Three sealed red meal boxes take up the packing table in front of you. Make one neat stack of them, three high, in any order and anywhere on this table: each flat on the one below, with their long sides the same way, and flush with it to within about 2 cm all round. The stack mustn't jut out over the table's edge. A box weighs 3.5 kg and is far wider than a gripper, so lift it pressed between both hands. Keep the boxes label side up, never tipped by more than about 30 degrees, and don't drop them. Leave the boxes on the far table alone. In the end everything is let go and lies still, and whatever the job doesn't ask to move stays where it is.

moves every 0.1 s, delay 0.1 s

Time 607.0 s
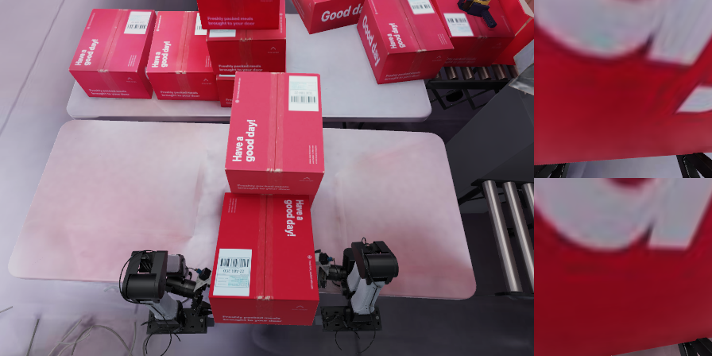C565 R529800300404520518522521595094 L460792274593518469483448416094

R496483504508496505500 L505474515479486492500
R496483504508496505500 L505474515479486492500
R496483504508496505500 L505474515479486492500
R496483504508496505500 L505474515479486492500
R496483504508496505500 L505474515479486492500
R496482503508496505500 L505474515479486492500
R496481503508495506500 L505474515479486492500
R496480502508495506500 L505476510480489493500
R495479502508494507500 L506478506480492494500
R495479502508494507500 L506480507481492495500
R496479502508494507500 L505481510483491495500
R496479502508494507500 L505482515484489495500
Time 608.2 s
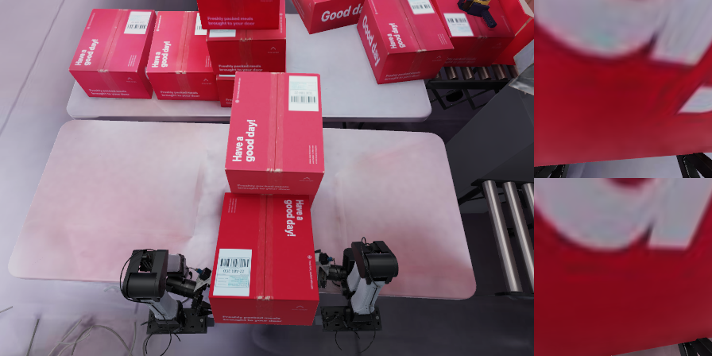C565 R529800300404520518522521595094 L460792274593518469482448417094

R495479502508494507500 L504483520486487495500
R495479502508494507500 L504483525488486495500
R495479502508494507500 L504484530490484494500
R495478502508494507500 L504484534493483493500
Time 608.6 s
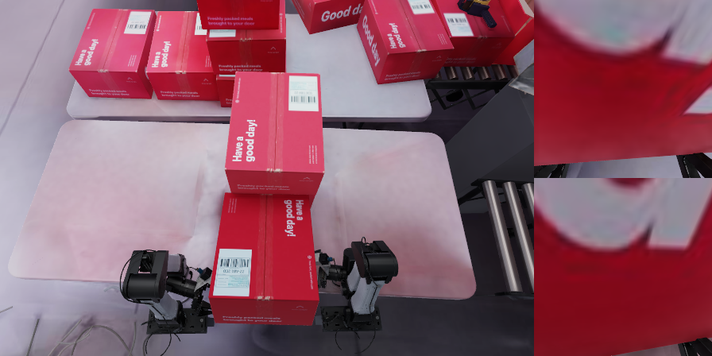C565 R529800300404519518522520595094 L460793273593520468483446418094

R495478502508494507500 L503485538495482492500
R495478501508494507500 L503484541498481491500
R495478502508494507500 L502483543500481491500
R495478502508494507500 L502483544502481490500
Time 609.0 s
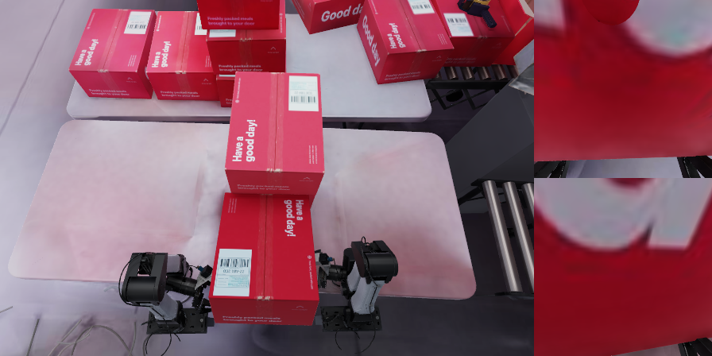C565 R529800300404519519522520595094 L460794276593522471487447416094

R495478502508494507500 L502484544502481489500
R495478501508494507500 L502483543502481488500
R495478501508494507500 L501482541502482487500
R495479502508494507500 L501481537502484487500
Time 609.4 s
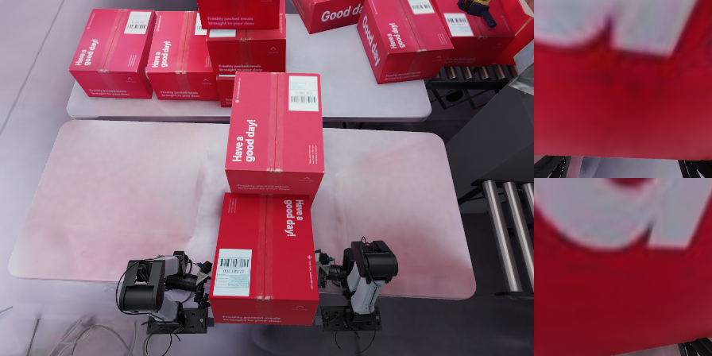C565 R529800300404519519522520595094 L460796282595526480494453412094

R495479502508494507500 L502481535502486487500
R495478501508494507500 L502481532503488487500
R495478501508494507500 L502480531504490486500
R495478501508494506500 L502480530504492486500
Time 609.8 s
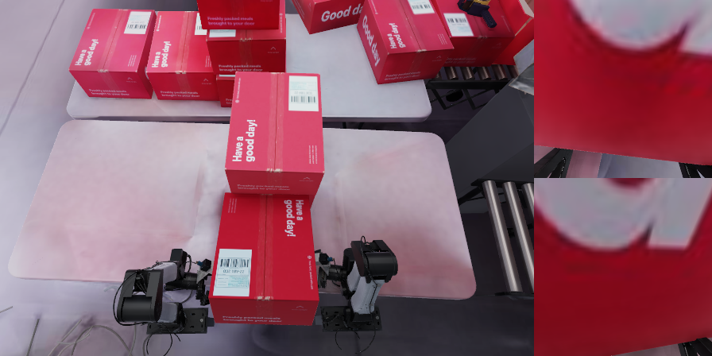C565 R529801300404519519523520595094 L460798286596527489502456410094

R495478501508494506500 L502479529505493487500
R495478501508494507500 L503479527505494487500
R495478501508494507500 L503478527506495488500
R495478501508494507500 L503479526507496489500
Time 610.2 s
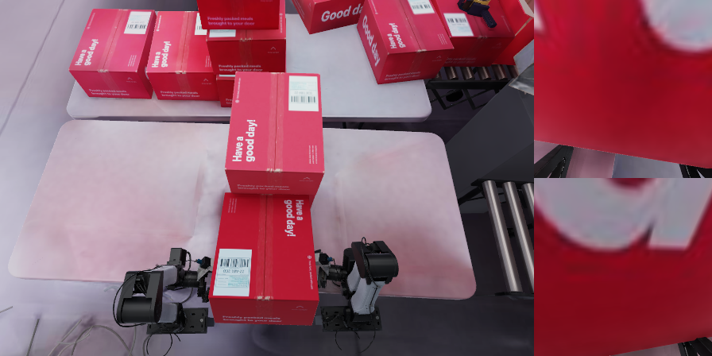C565 R529801300404520519523520595094 L460799289596526495506458409094

R495478501507494507500 L503481525507497489500
R495478501508494507500 L503482525507498490500
R495478501508494507500 L503483524507499491500
R495478501508494507500 L503483523507499492500
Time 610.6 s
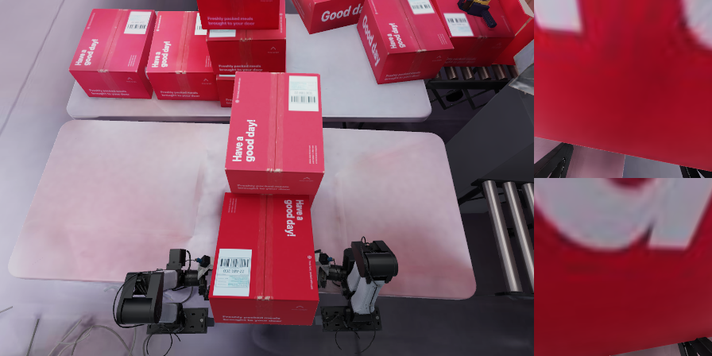C565 R529801300404520519523520595094 L460800292597525499510460409094

R495478501508494507500 L503484522507499492500
R495478501508494507500 L503484522507499493500
R495478501508494507500 L503484523507499494500
R495478501508494507500 L502484523508499494500
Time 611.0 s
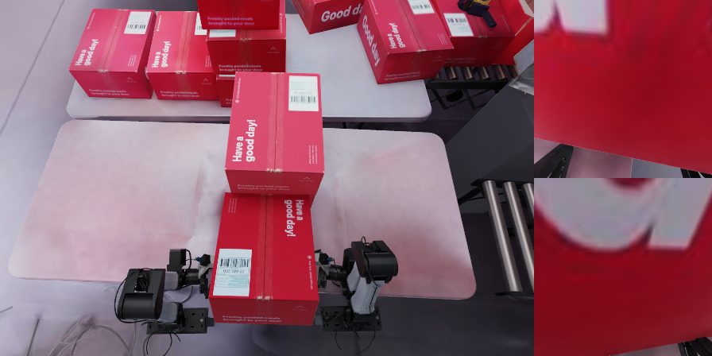C565 R530801300404520519523520595094 L461801293597524501511462408094

R495478501508494507500 L503483523508499495500
R495478501508494507500 L503485525508498495500
R495478501507494507500 L502486526508498496500
R495478501507494507500 L502488527508498496500
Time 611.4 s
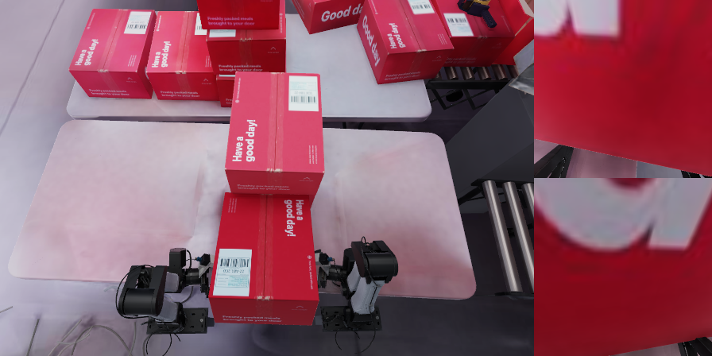C565 R530801300404520519523520595094 L461801295597523504512463408094

R495478501507493507500 L502488528510498497500
R495478501507494507500 L501489529510497498500
R495478501507494507500 L501488528511497498500
R495478501507494507500 L501489528510496499500
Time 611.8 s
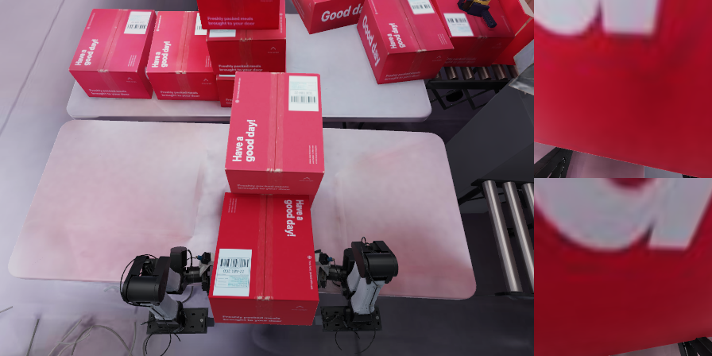C565 R530801300404520519523520595094 L462802297598521505512464407094

R495478501507494507500 L501490529509495499500
R495478501507494507500 L500490529509495500500
R495478501507493507500 L500490530509494500500
R495478501507494507500 L499491528507494501500
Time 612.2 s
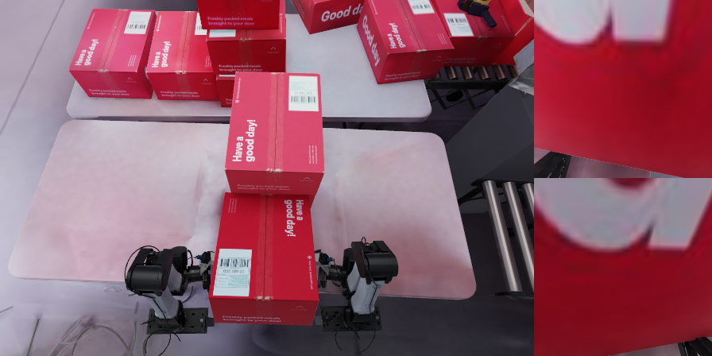C565 R530801300404520519523520595094 L462802298598519506512467406094

R495478501507494507500 L499490528507494501500
R495478501507494507500 L499491527506494502500
R495478501507494507500 L499491527506494502500
R495478501507494507500 L499491527506494501500
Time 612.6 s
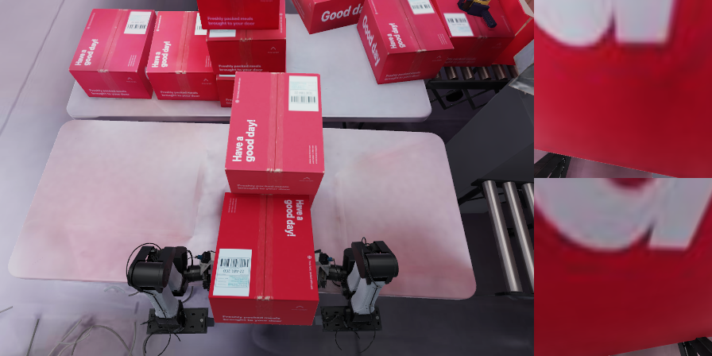C565 R530801300404520519523520595094 L462802298598519506512468406094

R495478501507494507500 L499491527506494502500
R495478501507494507500 L499491527506494502500
R495478501507494507500 L499491527506494502500
R495478501507494507500 L499491527506494502500
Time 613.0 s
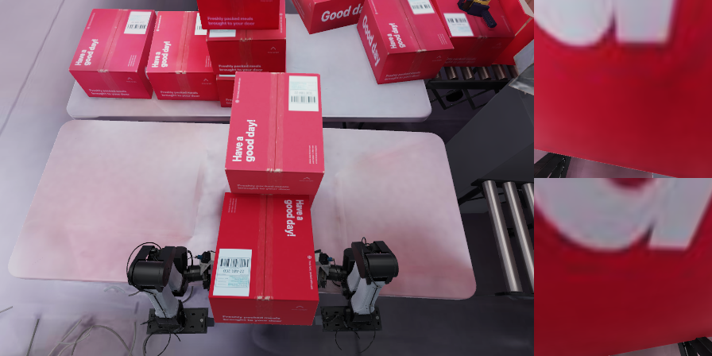C565 R530801300404520519523520595094 L462802298598519506512468406095

R495478501507493507500 L499492527506494502500
R495477500507493508500 L498494528506494502500
R495477500507493508500 L498495529506494502500
R495477500507493508500 L498497529506494502500
R495477500507493508500 L498497531506494502500
R495477500507493508500 L498498533506494502500
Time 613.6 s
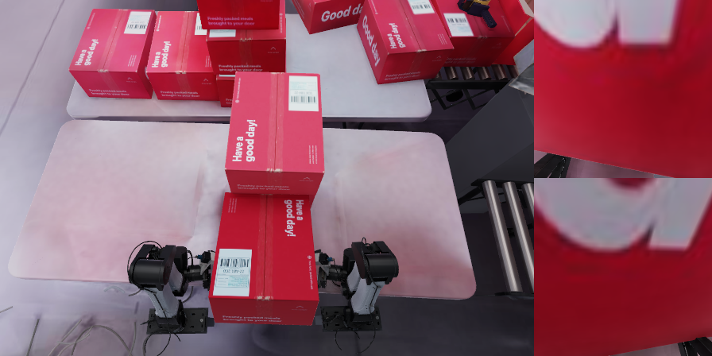C565 R530801300404520519523520595094 L462802299598518506512469406095

R495477500507493508500 L498499534505494502500
R495477500507493508500 L497500535504494502500
R495477500507493508500 L497501535503493503500
R495477500507493508500 L496502536503493503500
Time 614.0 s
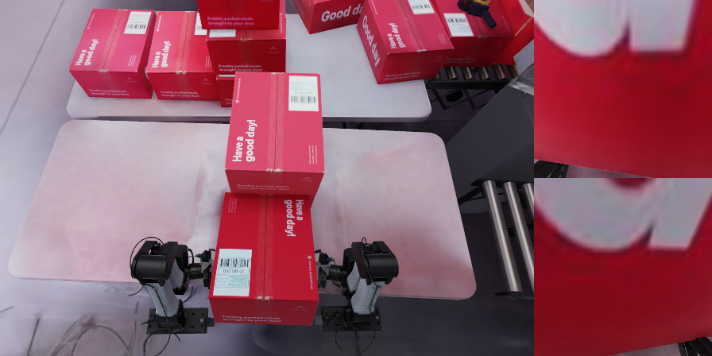C565 R530801300404520519523520595094 L463802300599516504509471405095

R495477500507493508500 L496502534502492503500
R495477500507493508500 L496502532501492504500
R495477500507493508500 L496502530500491504500
R495477500507493508500 L496502529500491504500
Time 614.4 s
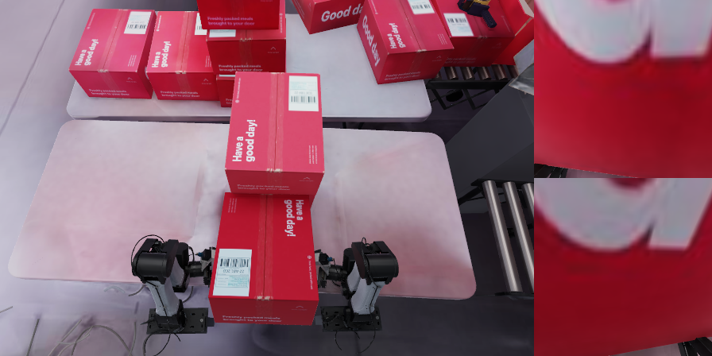C565 R530800300404520519523520595094 L463802301599515504508473404095

R495477500507493508500 L496502529500491504500
R495477500507493508500 L496502529500491504500
R495477500507493508500 L496502529500491504500
R495477500507493508500 L496502529500491504500
R495477500507493508500 L497501527501492504500
R495477499507493508500 L497499525502492504500
R495476499507493509500 L498498522502493504500
R495476498506493509500 L498497520503493504500
R495476498506492509500 L499496518504493503500
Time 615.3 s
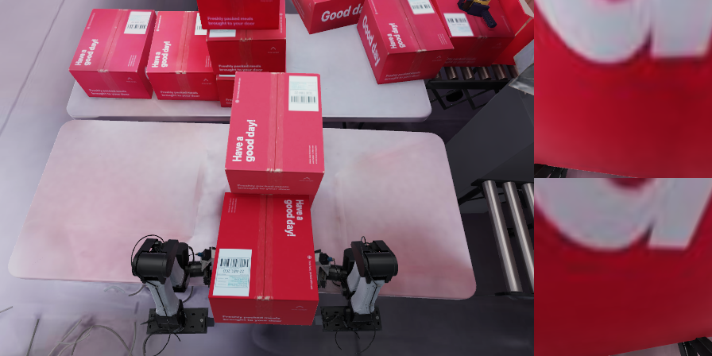C565 R530800300404519519523520595094 L463802301599515504508473404095

R495476497506492508500 L499494516505494503500
R495475497506492509500 L499493513505494503500
R494475496506492509500 L500491511506496502500
R494475496505492509500 L501490508507497502500
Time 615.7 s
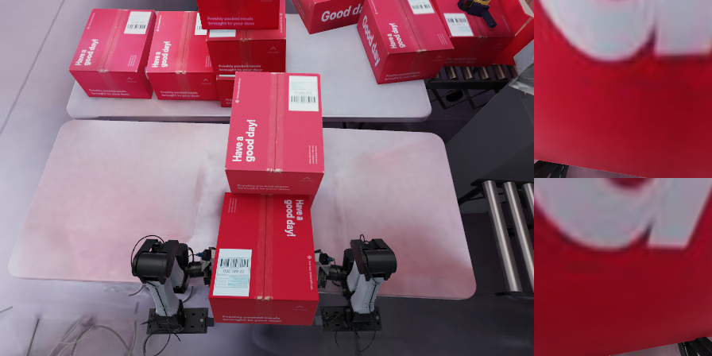C565 R529800301404519519523520595094 L463802302598517506511473404095

R494475495505491509500 L502488506508498501500
R494474495507491509500 L503485505510500499500
R494473495509490509500 L504483504511503498500
R494472495510490509500 L505480503512505496500
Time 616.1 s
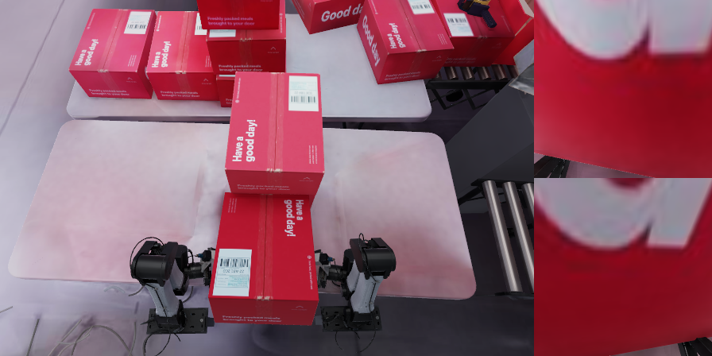C565 R529800300404519519523520595094 L462802301598519509514474404095

R494472496512489509500 L505478502512506495500
R494471495514489509500 L506476501513508494500
R494470495516488509500 L506473499514509494500
R494469495517488509500 L506471498515510493500
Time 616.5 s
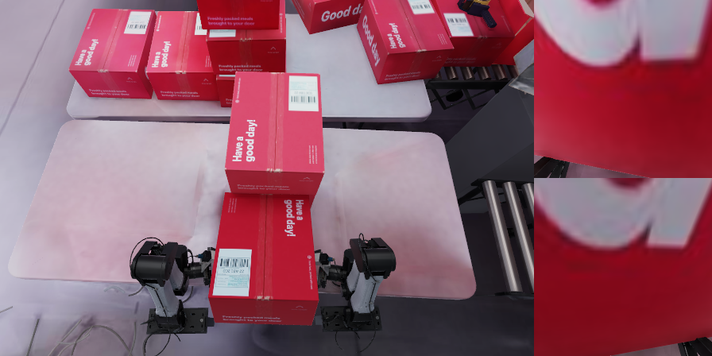C565 R529800300404519519523520595094 L462802302598519510514476404095

R493468495519487509500 L507469497516512492500
R494468495519487509500 L507470497515511492500
R494468496519487509500 L507470497515511492500
R494469496519487509500 L507470497515511492500
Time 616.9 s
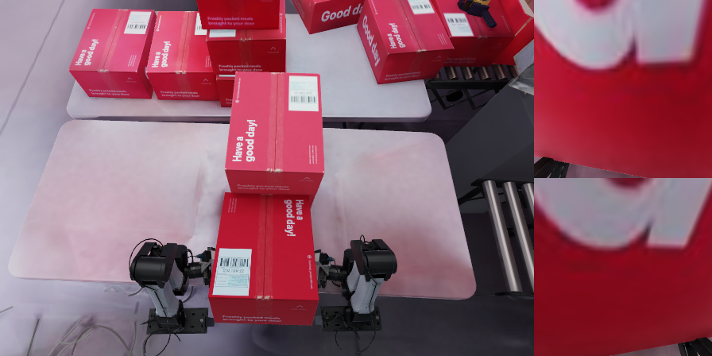C565 R529800300404519519523521595094 L462802302598519509514477404095

R494469496519488509500 L507471497515511492500
R493469496520488510500 L507471497515511492500
R493469496520488510500 L507471497516511492500
R493469496520488510500 L507471498516511492500
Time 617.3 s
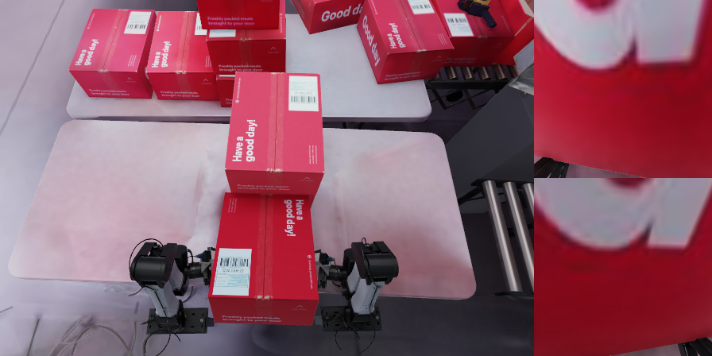C565 R529800300404519519523521595094 L462801301598519509514476404095

R494469497520488509500 L507471498516511492500
R494469496520488509500 L506471498516511492500
R494469496520488509500 L506471498516511492500
R494469496520488509500 L507471498516511492500
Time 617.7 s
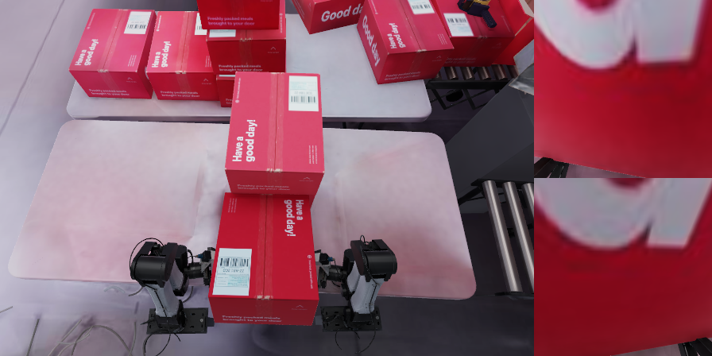C565 R529800300404519519523521595094 L462801301598519509514476404095

R494469496520488509500 L507471498516511492500
R494469497520488509500 L506471498516511493500
R494469496520488509500 L506471498516511493500
R494469497520488509500 L506471498516511493500
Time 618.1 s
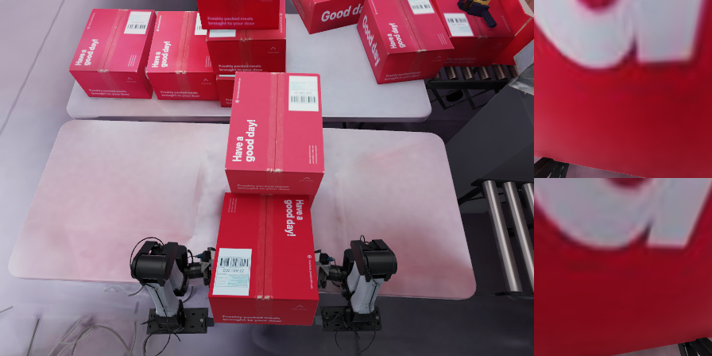C565 R529800300404519519523521595094 L462801301598519509514476404095

R494469497520488509500 L507471498516511492500
R494469497520488509500 L506471498516511492500
R494469497520488509500 L506471498516511492500
R494469497520488509500 L506472498516511493500
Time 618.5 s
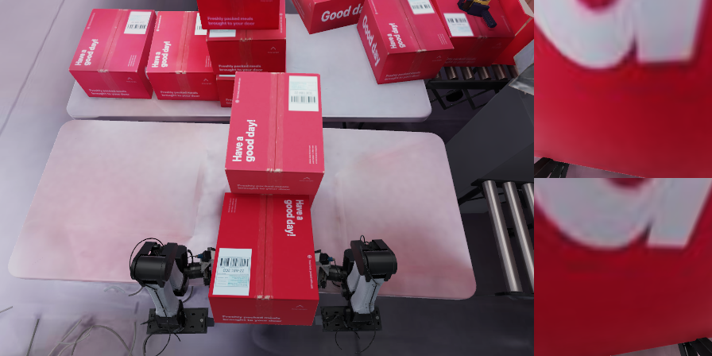C565 R529800300404519519523522595094 L462801301598519509514476404095

R494469497520488509500 L506472498516511493500
R494468496522487509500 L507470497518512492500
R494466496524487509500 L507468497520512492500
R494465495525486510500 L507467496522513492500
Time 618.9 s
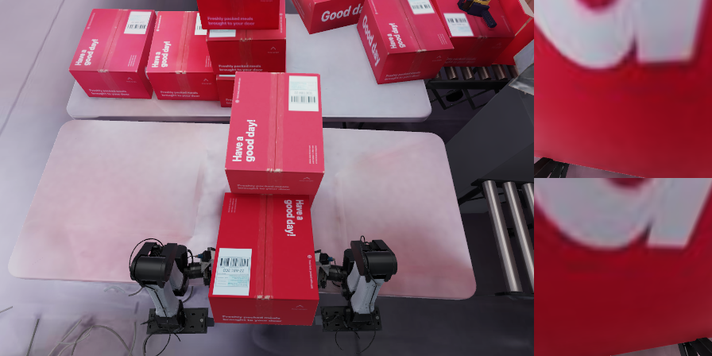C565 R529800300404519519523522595094 L462801301598519509514476404095

R494464495527486510500 L507465496524513492500
R495463494529486510500 L507464495526514492500
R495461494531485511500 L507463494528514492500
R495460493532485511500 L507461494530515492500
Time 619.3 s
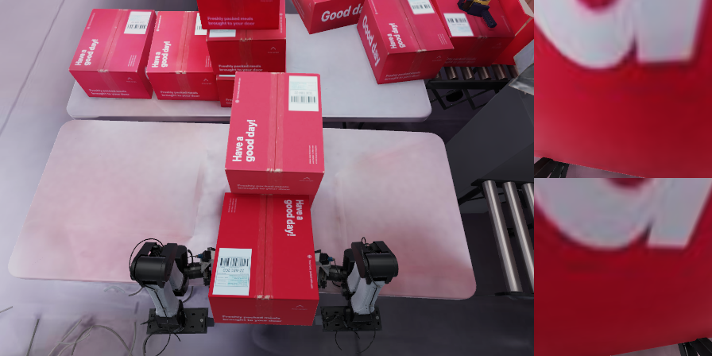C565 R529800300404519519523522595094 L462801301598519509514476404095

R495459492534484511500 L508460493531515491500
R495458492535484511500 L508459493533516491500
R495458492537484512500 L508459493534516491500
R495458492538484512500 L508460493536516492500
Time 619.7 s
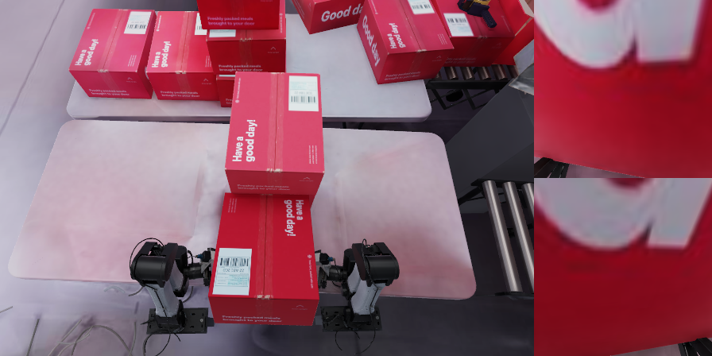C565 R529799300404519519523522595094 L463801301598518509514475404095

R495458492539484512500 L508460493537516492500
R496458492540484512500 L508460493537517492500
R496458492540483512500 L508460492538517492500
R496458492541483512500 L508460492539517493500
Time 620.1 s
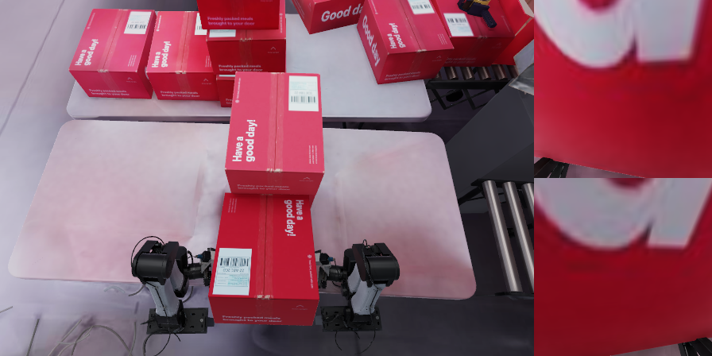C565 R530799300404519519523522595094 L463801301598518510514475404095

R495458491542483512500 L508460492540517493500
R495458491543483512500 L508460492541517493500
R495458491543483512500 L508460492542517492500
R495457491544483512500 L508460492542517492500
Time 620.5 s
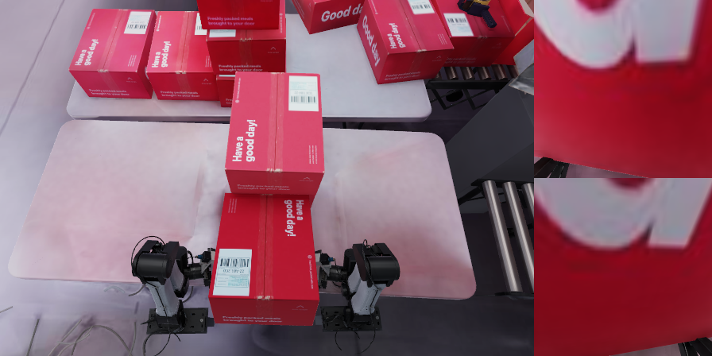C565 R530799300404519519523521595094 L463801301598518509514476404095

R495457491544482512500 L508460491543517492500
R495456491544483512500 L508459492543517492500
R496456492545483512500 L508458493544517492500
R496455493545483512500 L509458494544517493500
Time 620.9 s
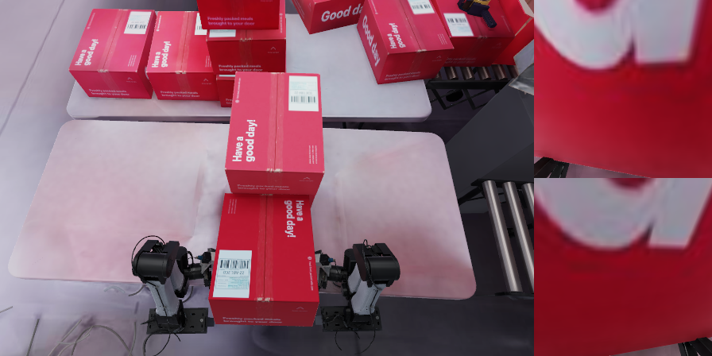C565 R530800300404519519523520595094 L463801301598518509513478403095

R495455493545483512500 L509457495544516493500
R495455493545483512500 L508457496544516493500
R495455494545483512500 L508457497544515493500
R495455494546484511500 L508456497545515493500
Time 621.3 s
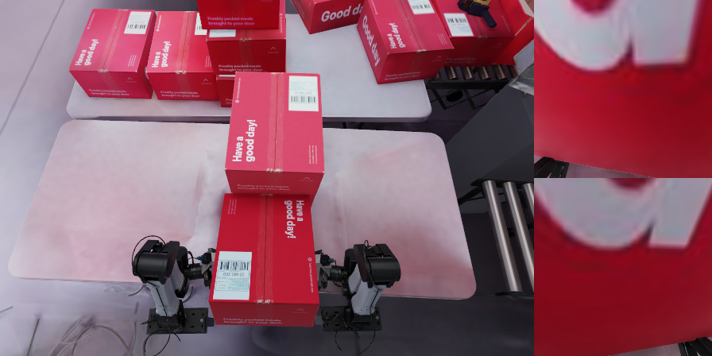C565 R530799300404519519523517596094 L463801301598519509513480403095

R495455494546484511500 L508456498545515493500
R495456493545484511500 L508456497544515493500
R495456493544484511500 L508456497543515493500
R495456493543484511500 L508456497542515492500
